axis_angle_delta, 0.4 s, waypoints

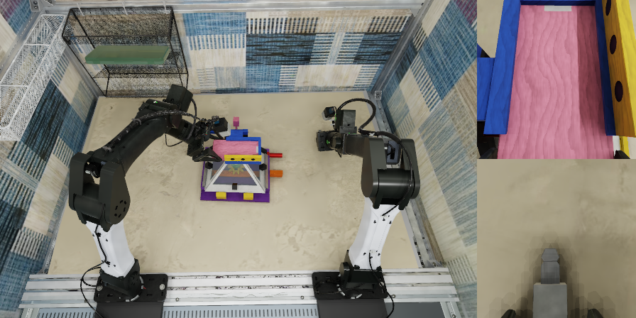R 499 -319 17, 61 7 -79, 12 -99 1, 45. L 369 58 169, -2 -71 -71, -100 4 -2, 69. Camera -102 -11 898, 51 1 -86, -1 -100 -2

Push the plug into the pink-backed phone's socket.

right position: 0.1 0.1 -0.2; rotation: 0.05 0.39 0.92 0.5; gripper: 4.6
left position: 0.1 -0.2 -0.1; rotation: -0.62 -0.48 -0.61 0.8; gripper: 2.8
